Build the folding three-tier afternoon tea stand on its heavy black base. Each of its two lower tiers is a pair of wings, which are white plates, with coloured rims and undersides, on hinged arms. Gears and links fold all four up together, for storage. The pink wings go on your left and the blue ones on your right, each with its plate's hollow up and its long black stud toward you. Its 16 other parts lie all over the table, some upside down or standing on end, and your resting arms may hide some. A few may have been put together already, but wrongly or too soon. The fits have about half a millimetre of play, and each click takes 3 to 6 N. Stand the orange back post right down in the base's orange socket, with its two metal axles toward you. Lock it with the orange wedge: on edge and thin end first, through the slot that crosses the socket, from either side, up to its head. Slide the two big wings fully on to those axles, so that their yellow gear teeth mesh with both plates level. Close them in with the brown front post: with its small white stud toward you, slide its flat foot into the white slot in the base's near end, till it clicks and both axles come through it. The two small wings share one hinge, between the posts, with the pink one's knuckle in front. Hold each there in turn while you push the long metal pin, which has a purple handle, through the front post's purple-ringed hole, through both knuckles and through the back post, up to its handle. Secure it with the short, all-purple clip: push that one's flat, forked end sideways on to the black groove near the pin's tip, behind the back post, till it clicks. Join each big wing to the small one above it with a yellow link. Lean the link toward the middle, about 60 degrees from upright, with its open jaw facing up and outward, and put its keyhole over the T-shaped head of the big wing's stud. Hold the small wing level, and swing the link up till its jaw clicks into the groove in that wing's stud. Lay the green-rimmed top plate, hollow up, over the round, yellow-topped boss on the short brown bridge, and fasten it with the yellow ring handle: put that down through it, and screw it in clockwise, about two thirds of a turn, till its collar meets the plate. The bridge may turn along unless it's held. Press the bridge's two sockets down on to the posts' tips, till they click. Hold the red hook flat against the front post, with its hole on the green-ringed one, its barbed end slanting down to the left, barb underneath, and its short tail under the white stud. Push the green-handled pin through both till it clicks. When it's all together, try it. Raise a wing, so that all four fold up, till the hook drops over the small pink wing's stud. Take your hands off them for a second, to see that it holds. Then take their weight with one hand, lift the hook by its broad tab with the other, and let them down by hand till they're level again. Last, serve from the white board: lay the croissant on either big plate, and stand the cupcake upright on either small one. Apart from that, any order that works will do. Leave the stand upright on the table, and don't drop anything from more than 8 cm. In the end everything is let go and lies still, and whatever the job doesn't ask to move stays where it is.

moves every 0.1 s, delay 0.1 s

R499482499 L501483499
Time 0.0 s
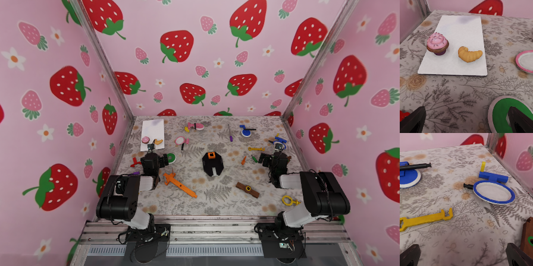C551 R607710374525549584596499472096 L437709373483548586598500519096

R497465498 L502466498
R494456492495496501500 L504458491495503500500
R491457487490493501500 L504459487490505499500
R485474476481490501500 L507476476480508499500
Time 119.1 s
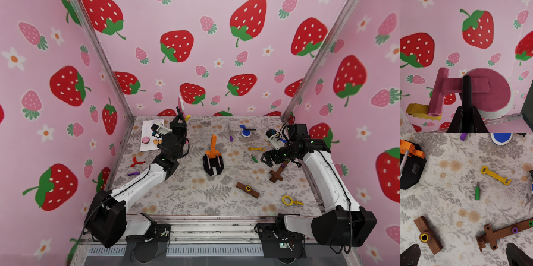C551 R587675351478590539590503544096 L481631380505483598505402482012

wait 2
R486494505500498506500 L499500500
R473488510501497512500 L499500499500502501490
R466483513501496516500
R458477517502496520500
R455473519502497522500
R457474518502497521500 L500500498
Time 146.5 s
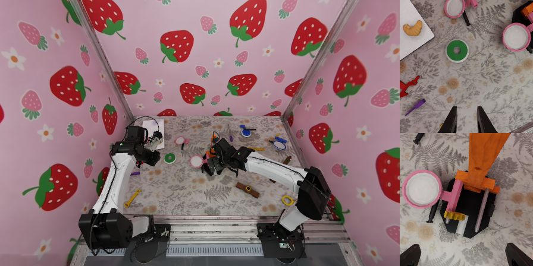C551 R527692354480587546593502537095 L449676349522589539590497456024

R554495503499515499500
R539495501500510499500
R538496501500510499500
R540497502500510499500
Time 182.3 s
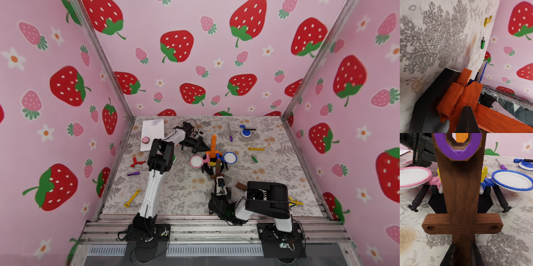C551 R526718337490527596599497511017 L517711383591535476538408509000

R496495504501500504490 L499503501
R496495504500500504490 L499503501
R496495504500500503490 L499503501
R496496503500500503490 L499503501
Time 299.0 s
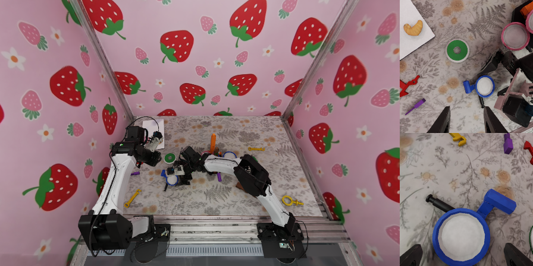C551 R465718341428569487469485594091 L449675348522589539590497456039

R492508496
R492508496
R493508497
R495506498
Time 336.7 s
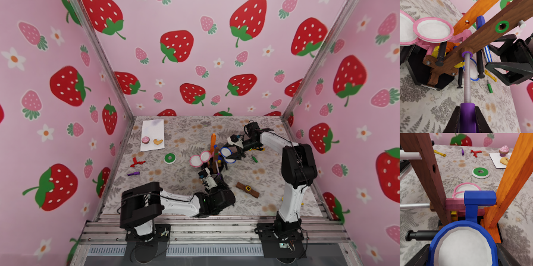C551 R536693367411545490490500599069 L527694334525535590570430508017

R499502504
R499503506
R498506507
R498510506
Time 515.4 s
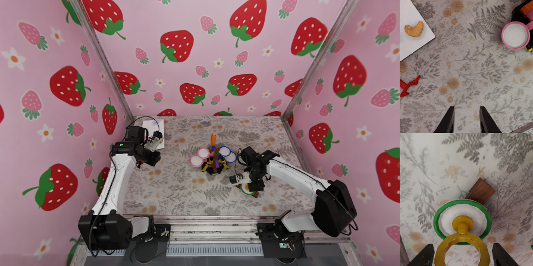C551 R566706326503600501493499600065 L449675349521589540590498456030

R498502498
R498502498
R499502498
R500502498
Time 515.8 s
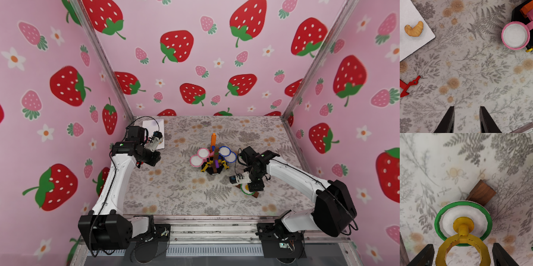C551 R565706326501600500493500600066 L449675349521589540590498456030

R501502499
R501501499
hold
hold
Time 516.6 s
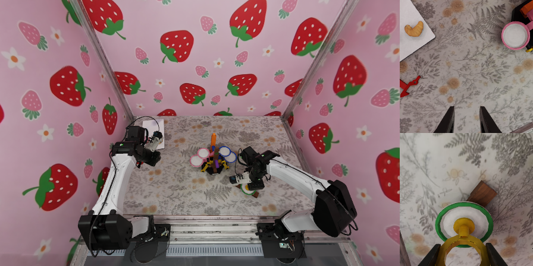C551 R565706326501600500493500600049 L449675349521589540590498456030

R500500499500500499460
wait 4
R501502501
R501504501
R501504501
R501504500
R501504500500521500490
R501505500500542500490
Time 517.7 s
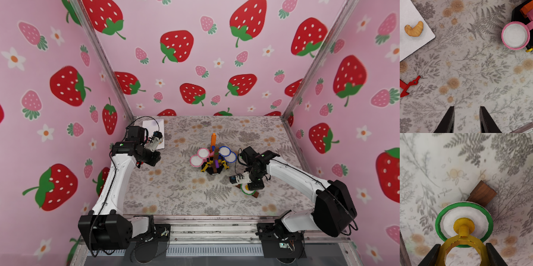C551 R565706326501600500496500600049 L449675349521589540590498456030

R501504500500559500490
R501504500499568500490
R501504500499572500490
R501504500499574500490
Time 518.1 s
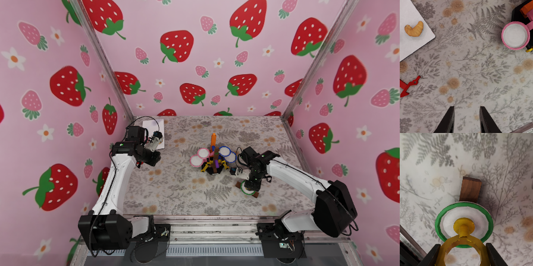C551 R565706326500600500546500589049 L449675349521589540590498456030

R501504500499576500490
R502505500499576500490
R501504500499577500490
R502504500499578499490
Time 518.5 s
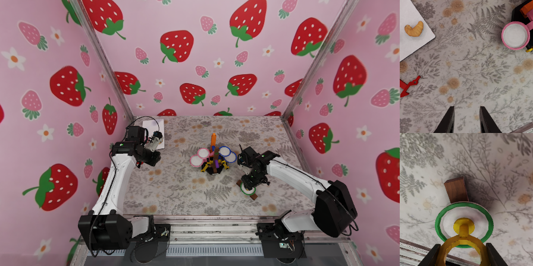C551 R565706326499600499592501538049 L449675349521589540590498456030

R502504500499557499490
R502504499499536499490
R502504499499519499490
R502504499499510498490
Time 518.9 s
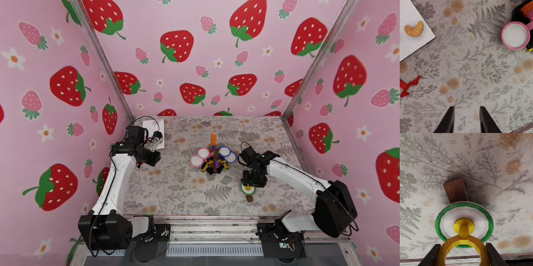C551 R565706326499600499599501487049 L449675349521589540590498456030

R501504499499506498490
R501504499499503499490
R501504499
R502504499
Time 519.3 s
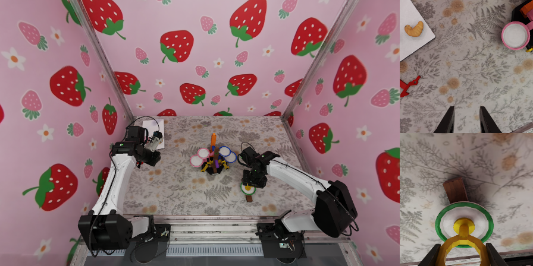C551 R565706326499600499598501480049 L449675349521589540590498456030

R502504499
R502504499
R502504499
R501504499
R502504499
R501502500499500499522
R500500500500500500522
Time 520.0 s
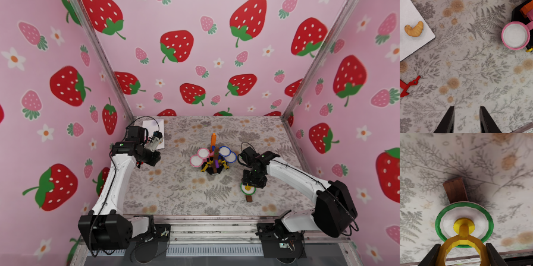C551 R565706326499600499598501480050 L449675349521589540590498456030

R500500500500500500520 L513503493501499499540
R498495503 L527506487502499499540
R497494505503498502500 L537510481502498499523
R497493504503498502500 L527509485501497500500
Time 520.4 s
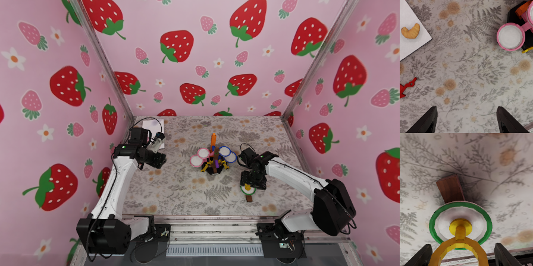C551 R565708325500600497598499478070 L454675346523588541589499454070

R497487504503498502500 L523511489501493500500
R498481504503498501500 L526512491501492500500
R498475504503498501500 L535515487502492499500
R497475505503498502500 L524510491502492499500
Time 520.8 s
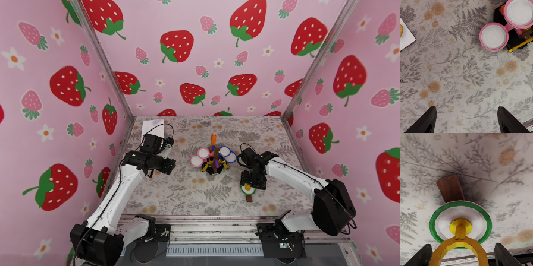C551 R565707325500600497598499478070 L466678341524588542588499453071

R499473505503498502500 L522510494503490499500
R501472504503498501500 L525510495504489500500
R501468504503498502500 L535513491504491500500
R501472504503498502500 L524510495503491500500
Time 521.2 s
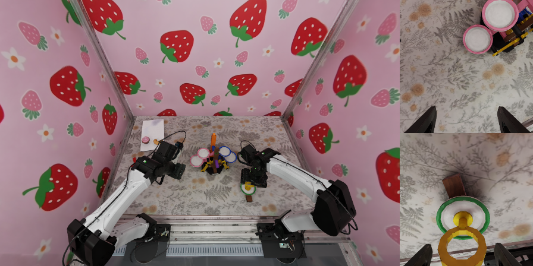C551 R565702326500600497598499478070 L477680337524586544589498455071

R505474507505494502500 L522510498503489500500
R509476510507490502500 L525513499503489500500
R512474514510487502500 L535515494504491500500
R508476513510488502500 L524513497503492500500
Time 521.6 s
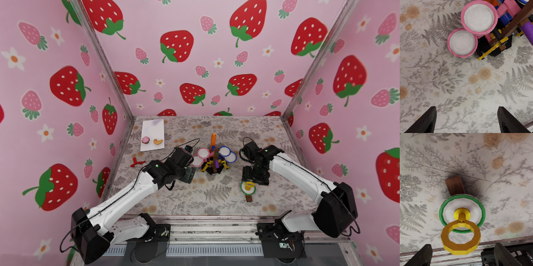C551 R566698327499600499598500481070 L488682334524585547591498458071

R509476516511486502500 L522512499504490500500
R512476518512485502500 L525512498505490500500
R515475521514484502500 L535513495505491501500
R510476519513486502500 L526510497504492500500
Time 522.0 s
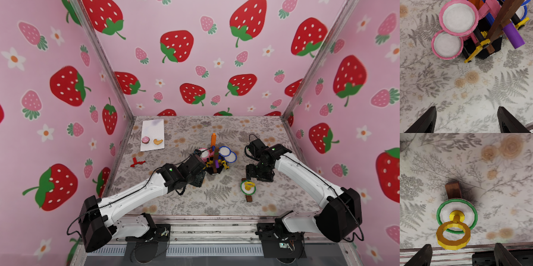C551 R570694330498600504599503490070 L498685331522584549592499461071

R509476521514484502500 L526504501506491499500
R509475524514483502500 L530501501507491498500
R512473526516482502500 L539502498508492498500
R507475523515485502500 L529503499506493499500
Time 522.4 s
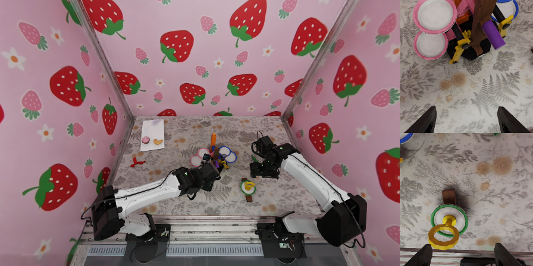C551 R574691333496599510600504501070 L508689329520583552593500464071

R506474522515484503500 L527504499506492499500
R507474523515483503500 L529503499507492498500
R510471527517482504500 L538505497507492499500
R505473523515484503500 L528505497506494499500
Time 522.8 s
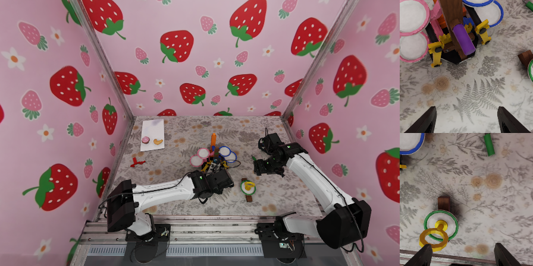C551 R579688338494598517599504512070 L520691327520581555594499467071

R504472523516483503500 L527505499506493499500
R505471524516482503500 L527504499507493500500
R508469526518481504500 L537506497508493500500
R505471522516484504500 L526507496506494501500
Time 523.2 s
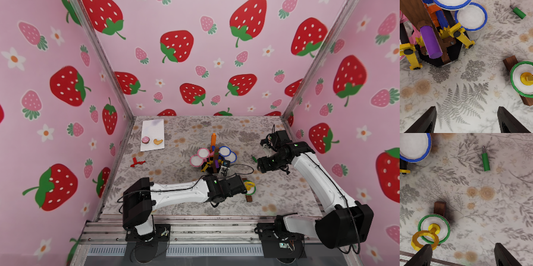C551 R582685342490597523597504523070 L531692325520579558595498470071

R503471522517483503500 L523508497506494502500
R504470523517482503500 L524507498506493502500
R507467527519481503500 L534508498507493502500
R505470523517484503500 L522510496506495503500
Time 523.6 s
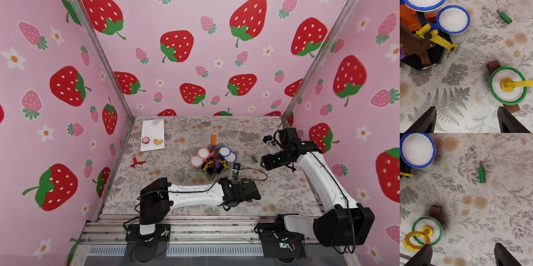C551 R586682346485594529594504534070 L543694323520577561596496473071

R498476518514487502500 L519511497506495504500
R494482513510490502500 L517509500506494504500
R495483511509493502500 L520507501506495504500
R496484511508494502500 L516510499506496505500
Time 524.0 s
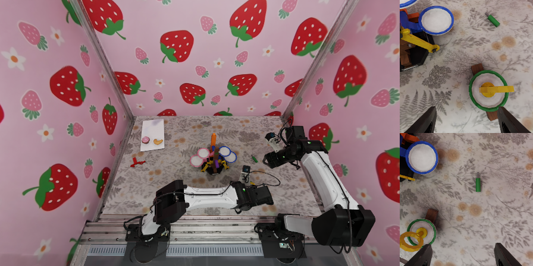C551 R587679348481592534591503542070 L554696322519575563597495476071

R496484511508495501500 L509511500506496506500
R497486509507496501500 L508510501506496505500
R499490506505498501500 L505508501505496505500
R500495502 L503508501505497505500
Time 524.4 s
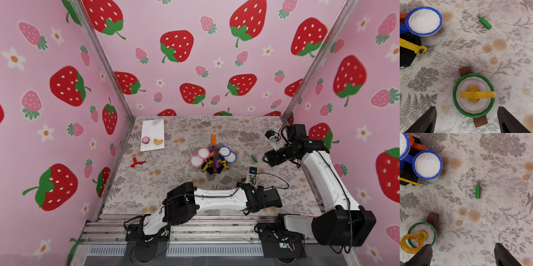C551 R586676351479590538589502546070 L561697322518574565597495478071

R500497501 L501508501505497506500
R500498500 L501508501505498506500
L501509500505498506500
L501509500504498506500
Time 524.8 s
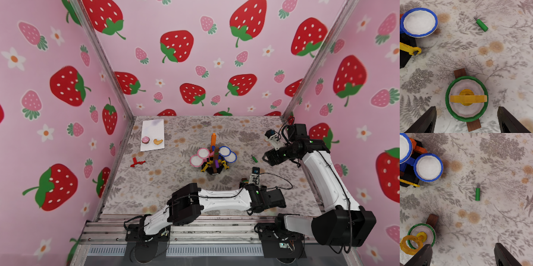C551 R586676351478589539589502546070 L564698322518573566598495479071

L500508500504498506500
L497508500504498506500
L493508500504498506500
L492508500504498506500
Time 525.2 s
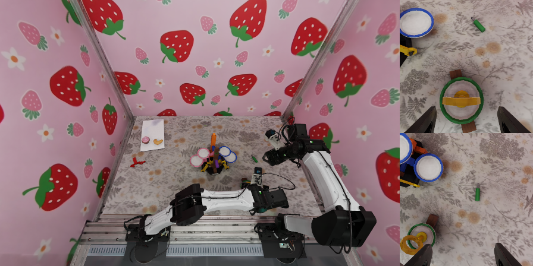C551 R586676351478589539589502546070 L566698323518573566598495480071

L493508500504499506500
L493508499504499506500
L494507499503499505500
L496505500502499504500
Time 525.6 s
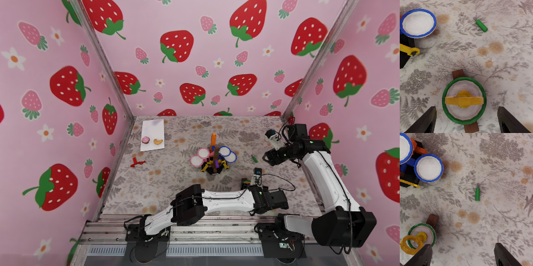C551 R586675351478589540589501546070 L565699322515572568598498481071

L497502501
hold
hold
L501498500
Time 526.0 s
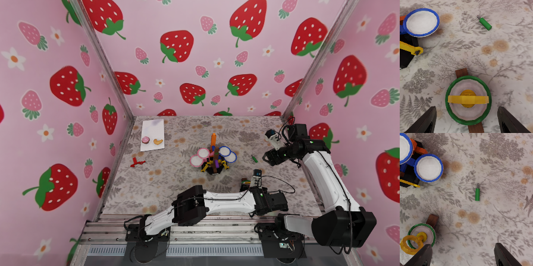C551 R586675351478589540589501546070 L564700322512571569598501481071

L501498500
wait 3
L501503505
L502506508500501499500
L502508509
L501511510
L499513511
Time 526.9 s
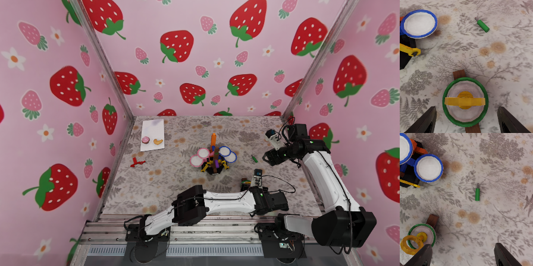C551 R586675351478589540589502546070 L565700323514570570598499481071

L499514510
L499515509
L499517508499502502500
L499518507499502503500
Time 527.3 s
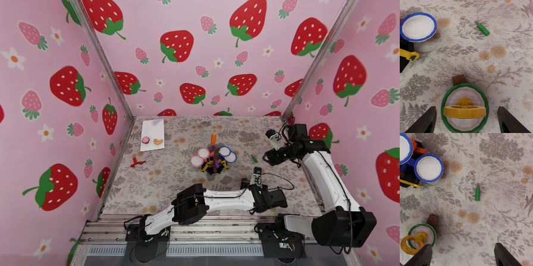C551 R586675351478589540589502546070 L566701326515570570598498481071

L498517506498502503500
L499513504498502502500
L498512502498502502500
L498512501498502502500
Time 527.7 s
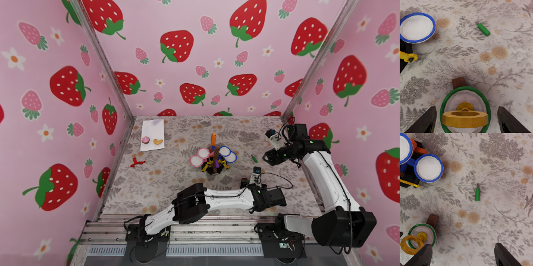C551 R586675351478589540589502546070 L566702327515569570598498481071

L498511501498501503500
L498510501498501502500
L498509501498501502500
L498508500
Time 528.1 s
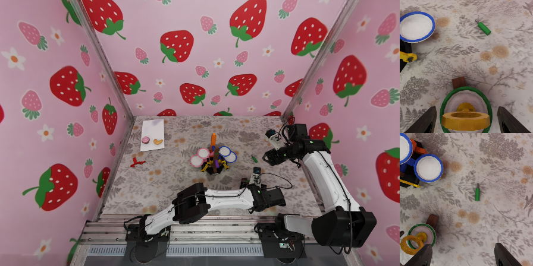C551 R586675351478589540589501546070 L566703327515570570598499480071

L499505499
L501503499
hold
hold
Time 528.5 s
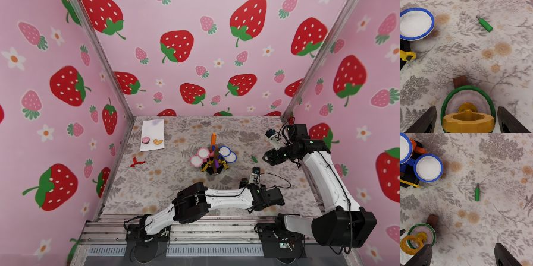C551 R586675351478589540589501546070 L565705327514571569598500480071

hold
hold
hold
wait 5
L500498500500500500460
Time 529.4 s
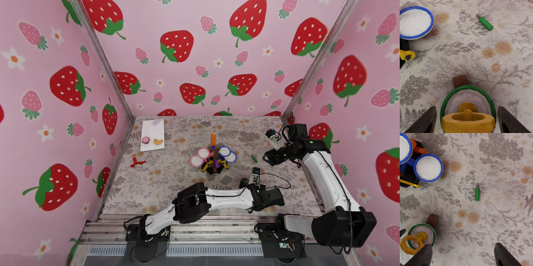C551 R586675351478589540589501546070 L565706327514571569598500480071

L500498500500500500460
L500498500500500500460
L500499500500500500460
L500499500500500500460
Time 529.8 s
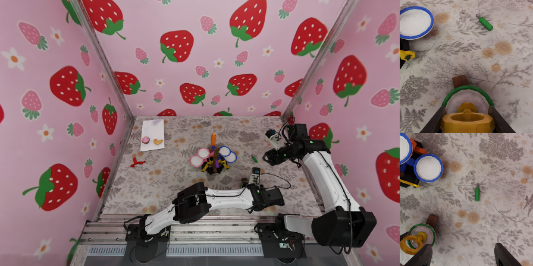C551 R586675351478589540589501546070 L565706327514571569598500480050

L500499500500500500460
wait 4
L501486499
L501474498
L494460509502500500490
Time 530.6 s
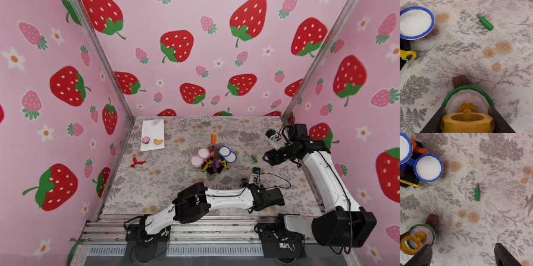C551 R586675351478589540589501546070 L565704327514571569598501480050

L484453521504500502490
L473447530506500505490
L468433536508500504490
L478437527508500500490
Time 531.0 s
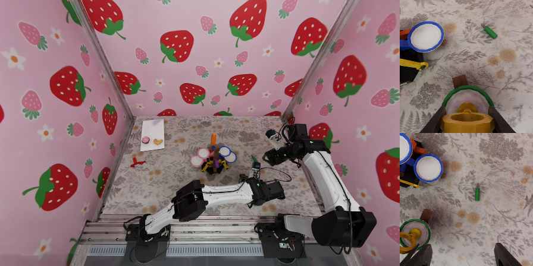C551 R586675351478589540589501546070 L562698332510572569598507479050

L476432524509501499490
L471431526510500500490
L464427530508498500490
L471438525508497499490
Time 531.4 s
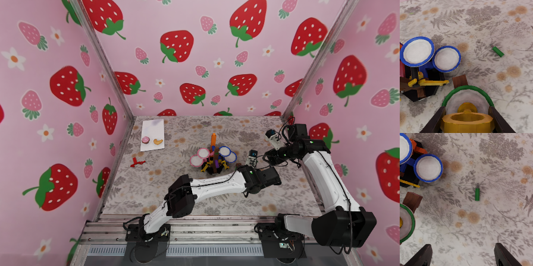C551 R586675351478589540589501546070 L555683340509569571597509479050

L469435526507496496490
L467433522504495492490
L463426524500492486490
L471437517500494486490
